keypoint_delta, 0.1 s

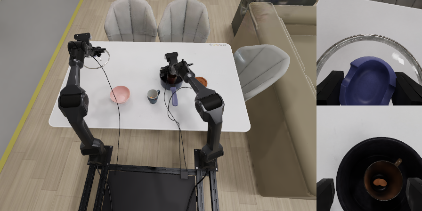R 69 799 681, -16 79 59, 97 3 23, 80. L -376 690 716, -8 76 64, 99 0 12, 52. Camera 955, -1 88 48, 100 1 0

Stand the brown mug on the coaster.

R512505502503508494512505492 L502499500460501496540500506
